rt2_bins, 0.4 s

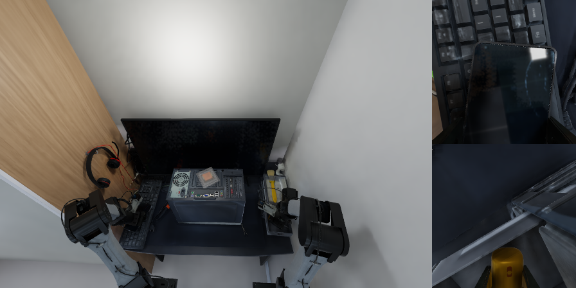R 306 -289 90, 22 12 -97, 84 -53 12, 27. L 314 434 51, 44 -8 -90, -17 -99 0, 77. Camera -44 -24 984, 70 4 -71, 4 -100 -2

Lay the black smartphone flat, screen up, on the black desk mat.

0 128 128 129 128 127 128 143 129 128 129 129 127 127 70
